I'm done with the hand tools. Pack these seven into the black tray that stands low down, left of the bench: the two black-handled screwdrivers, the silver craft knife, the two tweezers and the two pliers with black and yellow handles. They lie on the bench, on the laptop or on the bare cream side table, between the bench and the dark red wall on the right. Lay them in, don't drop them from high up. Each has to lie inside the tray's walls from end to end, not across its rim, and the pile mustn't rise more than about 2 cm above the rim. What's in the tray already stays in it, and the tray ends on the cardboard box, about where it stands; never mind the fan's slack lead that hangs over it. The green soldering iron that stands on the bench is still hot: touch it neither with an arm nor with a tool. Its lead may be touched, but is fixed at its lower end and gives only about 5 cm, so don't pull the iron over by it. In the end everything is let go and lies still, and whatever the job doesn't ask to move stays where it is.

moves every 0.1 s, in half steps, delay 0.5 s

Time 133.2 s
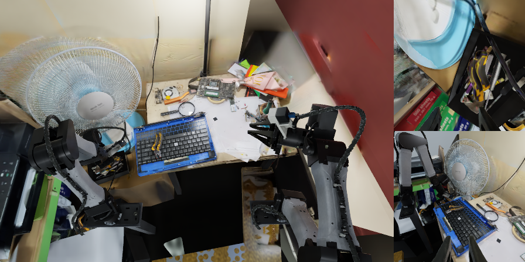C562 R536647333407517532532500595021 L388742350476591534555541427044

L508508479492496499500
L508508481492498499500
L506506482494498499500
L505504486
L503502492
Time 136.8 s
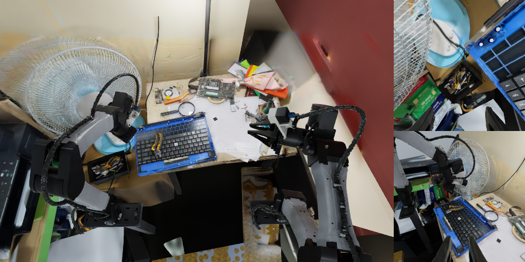C562 R536647333407517532532500595021 L421705360478595524583531454059

L560488482481482486500
L554498477479478488500
L554506477477478490500
L562506480479480490500
L558504483481482488500
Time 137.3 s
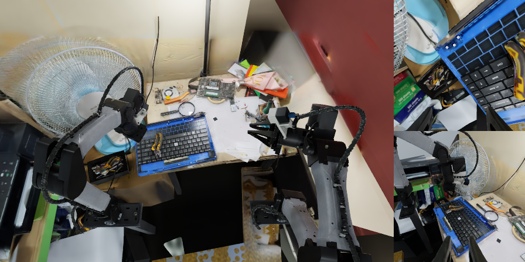C562 R536647333407517532532500595021 L437700356489598515591516462061

L542502484483484492500
L527512489484486494500
L519522490486490497500
L513526491488492499500
L511526493490494499500
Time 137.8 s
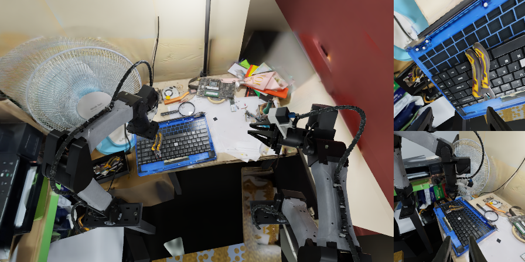C562 R536647333407517532532500595021 L449698354496600507595506470061

L511528495492496499500
L509532495492498499500
L509536493490498501500
L507532493490498501500
L505524492492498501500
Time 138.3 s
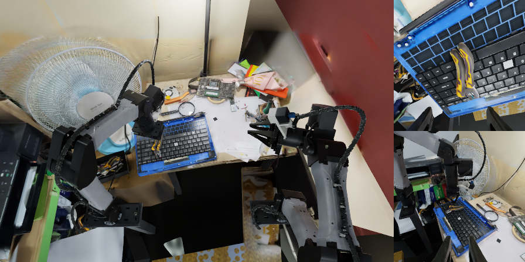C562 R536647333407517532532500595021 L453700353499600503597502476061

L501518492492500501500
L499516494492500501500
L499516494492500501500
L499516494492500501500
L499514494494500501500
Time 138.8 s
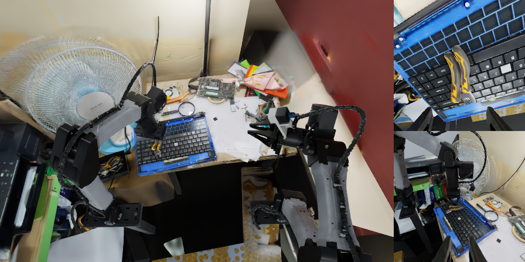C562 R536647333407517532532500595021 L454702353500600503597501477061

L498510496
L496504496
L498502498
hold
hold
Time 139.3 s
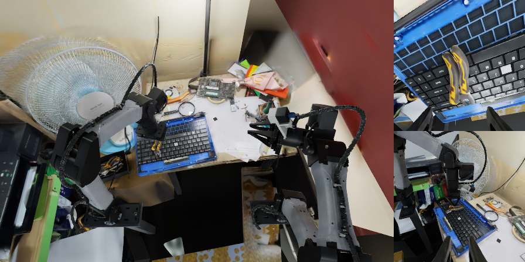C562 R536647333407517532532500595021 L455704353500600501597500477061

hold
L498522498
L498538498
L500538500
L503534506
L507526513
L505526511
L505524511
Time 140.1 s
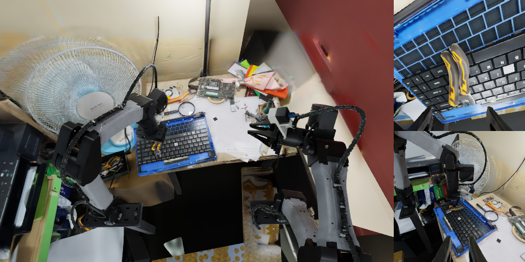C562 R536647333407517532532500595021 L454706352499600499597501477061

L505520509
L505516511
L505516509
L503516508
L503514508
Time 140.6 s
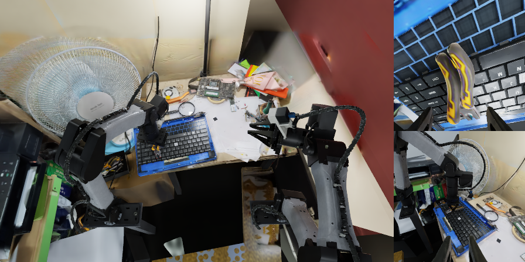C562 R536647333407517532532500595021 L453713350498600497597501477061

L503508508
L503502508
L503500506502500498492
L504500504502500500492
L502500504502500500484
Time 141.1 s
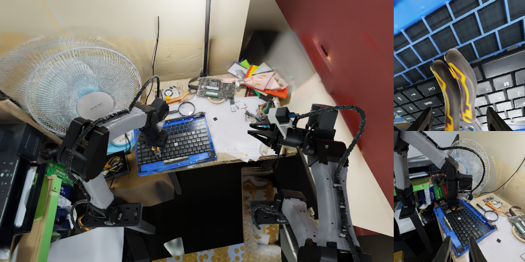C562 R536647333407517532532500595022 L454717351499600498597501477061

L502500502500500500484
L502500502500500500484
L500500502500500500484
L500498502500500500484
L500498502500500500484
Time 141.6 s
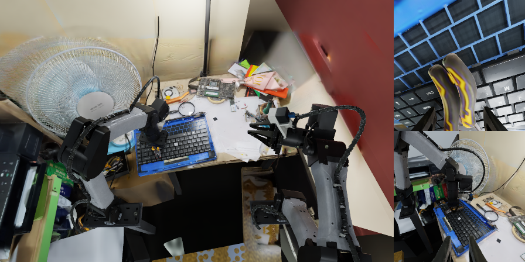C562 R536647333407517532532500595022 L454717351499600499597501477048

L502498502500500500492
L502498502500500500492
L500498502500500500492
hold
hold
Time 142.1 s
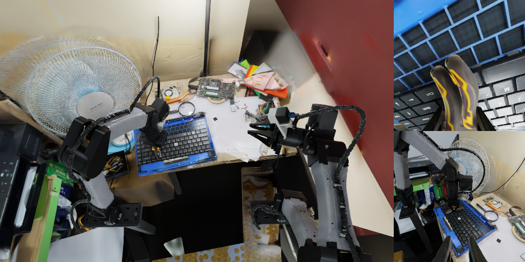C562 R536647333407517532532500595022 L454717351499600499597501477037

hold
L498478502502502500490
L494456501502504500490
L463434504504518500490
L433416506508532501490
L409426507510540501490
L401442508512546501490
L427468503510540503490
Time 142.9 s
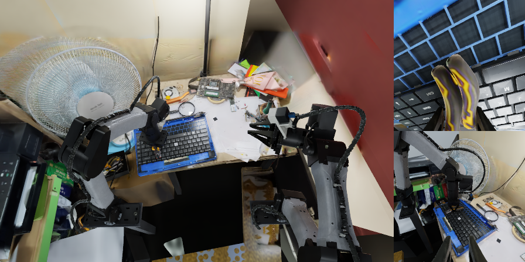C562 R536647333407517532532500595022 L454716351499600498597501477037

L428488499507544507490
L424496499507546509490
L438494502509536507490
L428490515513534507490
L427488523517538508490
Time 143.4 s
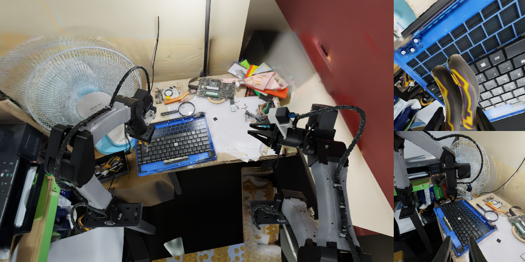C562 R536647333407517532532500595022 L440707354500600502592501461037

L436488522515534508490
L428492513517536512490
L425494509517540514490
L431494505517536514490
L431498489515540511490
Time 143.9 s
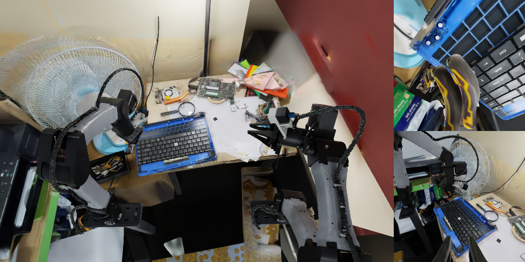C562 R536647333407517532532500595022 L427708355497600502582504443037

L438506474515546511490
L449506469513542509490
L453512467513542507490
L453520469514546505490
L462516476512538503490
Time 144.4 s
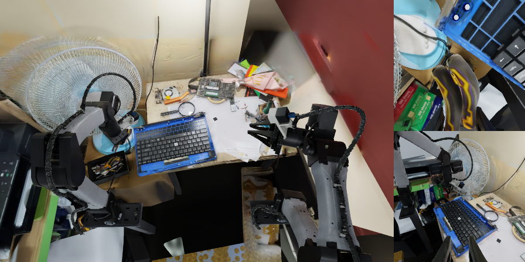C562 R536647333407517532532500595022 L413710355492599507570510429037

L466526477512540501490
L470534481512542499490
L475528486512534499490
L477536488512534499490
L476546496514534499490
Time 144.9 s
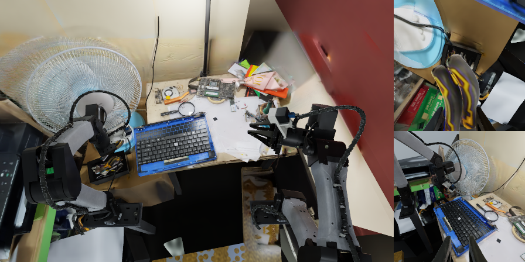C562 R536647333407517532532500595022 L403716344491599508552512415037

L480546494512528499490
L482556496510526499490
L485560507512524499490
L483564510512520499490
L485564513512518499490
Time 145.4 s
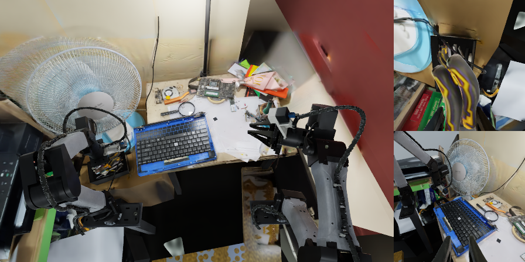C562 R536647333407517532532500595022 L397724338494599511536513407037

L488554521514514501490
L490550525514512501490
L492548525514508501490
L492548523512506499490
L494548522512504499490
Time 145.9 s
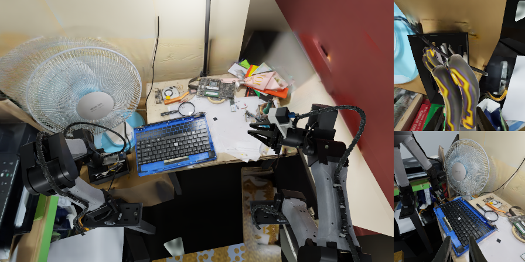C562 R536647333407517532532500595022 L393738334496599510525510404037

L494546524512502499490
L493542527512502499490
L491536529512502501490
L491528531512502501490
L493522527512500501490
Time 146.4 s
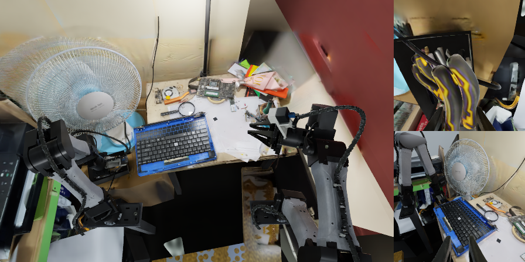C562 R536647333407517532532500595022 L392750336497599511520511403037

L496516522510500499490
L498512516508500499490
L501504512508502499490
L503500510506502499490
L503496506506500497514
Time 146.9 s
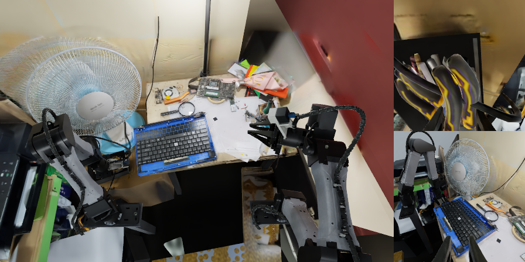C562 R536647333407517532532500595022 L391758338496599512520512403037

L506498505504500496512
L506498503504500496508
L506498503
L504498502
L504498498
